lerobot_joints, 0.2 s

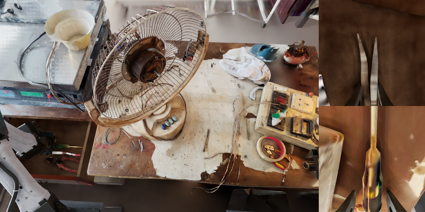R joints -43 92 49 -42 -5 44, 208 -483 256, 13 2 -99, -99 -5 -13, 43. L joints 41 149 56 32 1 -53, 308 574 28, 36 30 -88, 93 0 38, 21. Camera 58 3 960, 44 5 -89, 5 -100 -3
{"right_j1.pos": -43.4, "right_j2.pos": 92.1, "right_j3.pos": 49.0, "right_j4.pos": -42.4, "right_j5.pos": -5.4, "right_j6.pos": 43.7, "right_grip.pos": 47, "left_j1.pos": 40.8, "left_j2.pos": 149.4, "left_j3.pos": 55.5, "left_j4.pos": 31.8, "left_j5.pos": 0.9, "left_j6.pos": -52.9, "left_grip.pos": 23}

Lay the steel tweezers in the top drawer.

{"right_j1.pos": -43.0, "right_j2.pos": 91.7, "right_j3.pos": 47.8, "right_j4.pos": -41.9, "right_j5.pos": -5.2, "right_j6.pos": 44.4, "right_grip.pos": 48, "left_j1.pos": 40.8, "left_j2.pos": 149.1, "left_j3.pos": 55.2, "left_j4.pos": 31.3, "left_j5.pos": 0.9, "left_j6.pos": -53.0, "left_grip.pos": 0}
